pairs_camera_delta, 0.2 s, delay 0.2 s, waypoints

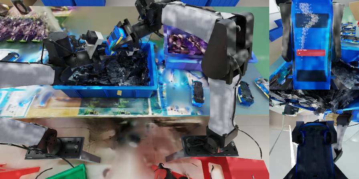R -83 -176 482, -90 44 -2, 42 85 -31, 49. L -97 -154 526, 87 -31 37, 43 85 -29, 50. Camera 556, 1 -54 -84

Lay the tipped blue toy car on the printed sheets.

R: position x=-1 y=+0 z=+4 rotation rx=+0.6 ry=-0.2 rz=+0.1 grip=+21 | L: position x=+1 y=-2 z=-2 rotation rx=+0.4 ry=+0.0 rz=+0.2 grip=-41
